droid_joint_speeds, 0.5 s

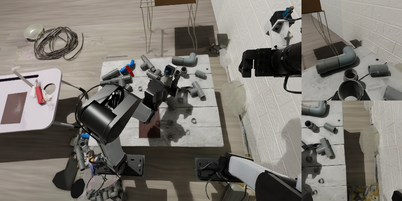R joints -12 77 97 -84 -6 -11, 273 -254 306, 45 1 -89, 0 -100 -1, 95. L joints -32 109 31 67 0 0, 385 -29 98, 83 -52 -20, -53 -85 -1, 25. Camera 0 0 700, 39 12 -91, 5 -99 -11

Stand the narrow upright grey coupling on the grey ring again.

[0.00, 0.00, 0.00, 0.00, 0.00, 0.00, 0.00, 0.00, 0.08, 0.16, -0.08, 0.00, 0.00, 0.77]
